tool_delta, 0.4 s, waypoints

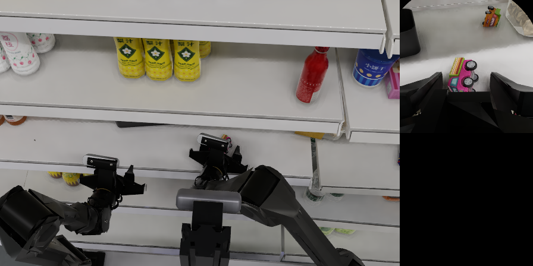R 69 1232 625, 29 48 83, 95 -1 -32, 61. L -201 1153 523, 14 57 81, -99 0 17, 47. Camera 1248, 0 88 48, 100 0 0

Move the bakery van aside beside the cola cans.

R501499501500500501483 L500500500500500500499
